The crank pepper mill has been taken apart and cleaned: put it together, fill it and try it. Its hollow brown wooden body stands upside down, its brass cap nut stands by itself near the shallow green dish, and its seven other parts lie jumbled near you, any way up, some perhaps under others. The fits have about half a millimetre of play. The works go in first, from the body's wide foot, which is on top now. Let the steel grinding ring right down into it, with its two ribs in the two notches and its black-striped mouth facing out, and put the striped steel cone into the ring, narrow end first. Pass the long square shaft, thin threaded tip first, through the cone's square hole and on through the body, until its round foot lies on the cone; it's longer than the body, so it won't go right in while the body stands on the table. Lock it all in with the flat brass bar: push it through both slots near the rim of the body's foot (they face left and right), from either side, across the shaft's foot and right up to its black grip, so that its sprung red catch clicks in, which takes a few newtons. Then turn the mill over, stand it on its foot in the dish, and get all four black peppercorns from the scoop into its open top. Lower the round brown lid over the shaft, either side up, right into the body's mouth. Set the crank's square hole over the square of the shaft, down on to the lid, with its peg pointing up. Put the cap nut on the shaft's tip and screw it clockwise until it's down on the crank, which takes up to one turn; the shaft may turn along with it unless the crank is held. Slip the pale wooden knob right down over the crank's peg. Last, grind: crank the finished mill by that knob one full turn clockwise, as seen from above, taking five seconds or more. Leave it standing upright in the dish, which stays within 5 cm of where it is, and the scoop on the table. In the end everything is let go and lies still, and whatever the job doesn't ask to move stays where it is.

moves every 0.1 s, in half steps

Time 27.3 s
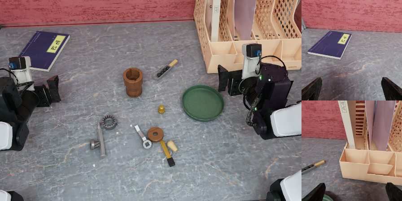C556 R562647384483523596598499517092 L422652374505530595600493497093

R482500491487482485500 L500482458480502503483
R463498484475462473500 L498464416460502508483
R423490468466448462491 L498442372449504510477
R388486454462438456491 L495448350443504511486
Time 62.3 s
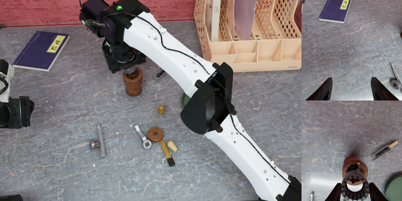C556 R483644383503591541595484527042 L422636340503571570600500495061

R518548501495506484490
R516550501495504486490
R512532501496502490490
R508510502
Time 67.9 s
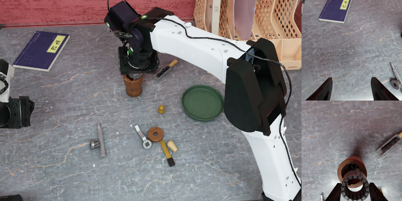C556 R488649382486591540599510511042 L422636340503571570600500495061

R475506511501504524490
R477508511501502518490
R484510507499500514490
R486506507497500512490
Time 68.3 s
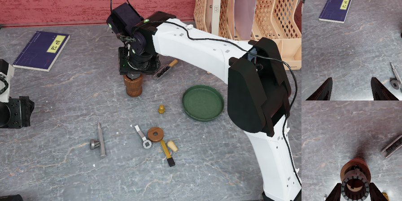C556 R487650382482589542598515510042 L422636340503571570600500495061

R488502505498500510490
R488500505498500510490
R490500506498500510490
R492500506498500508490
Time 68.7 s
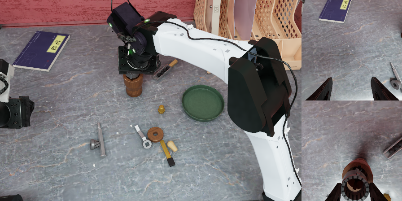C556 R486649383480589541598518510042 L422636340503571570600500495061

R494502504
R496504500
R496504500
R498504500
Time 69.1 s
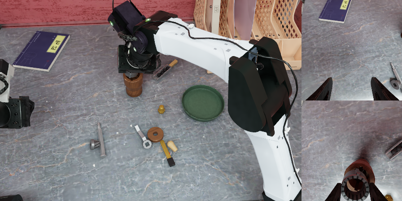C556 R486649383478589541597520510042 L422636340503571570600500495061

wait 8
R502508500
R504512500
R504516500
R504520500
R506522500
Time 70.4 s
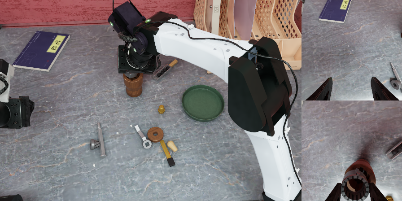C556 R485650383477588541597520510042 L422636340503571570600500495061

R506522498
R506518498
R506516498
R506512500
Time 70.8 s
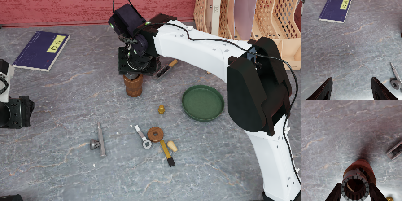C556 R486651383477588541597520510042 L422636340503571570600500495061

R506512500
R506510500
R504506500
R504506498
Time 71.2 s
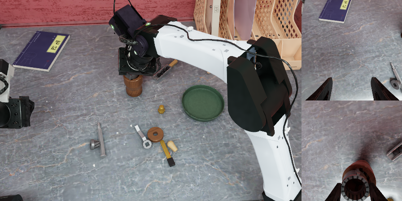C556 R486652384477588541597521510042 L422636340503571570600500495061

R504506496
R504506496
R504506496
R504506496
R504506496
R504504496
R504504496
R504504496
R504504496
R504504496
R504504496
R504504498
R504504498
R504504498
R504504498
R504504498
R502504498
hold
R500498500
R500494502
R502494502
R502494502
R502496502
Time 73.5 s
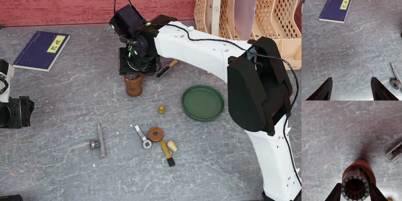C556 R486652383477588541597520510042 L422636340503571570600500495061

R504496500
R506498500
R508498500
R508498500
R508500500
R506500500
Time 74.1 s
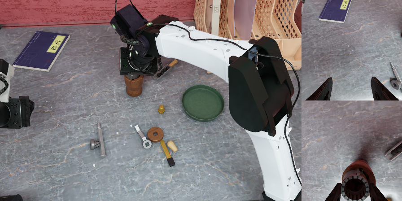C556 R486652383477588541597520510042 L422636340503571570600500495061

R506500500
R506500500
R506500500
R504500500
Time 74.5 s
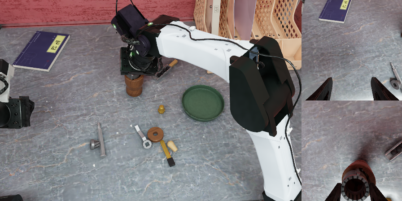C556 R487652384477588541597521510042 L422636340503571570600500495061

hold
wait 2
R498488500
R494476500
R490476500
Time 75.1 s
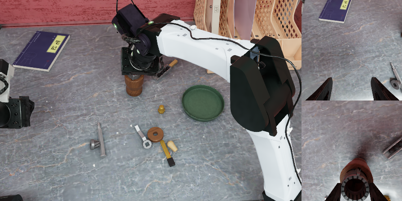C556 R488651382479590539598519510042 L422636340503571570600500495061

R482476501
R474476509506500504490
R467476514510500508490
R465478518511500511490
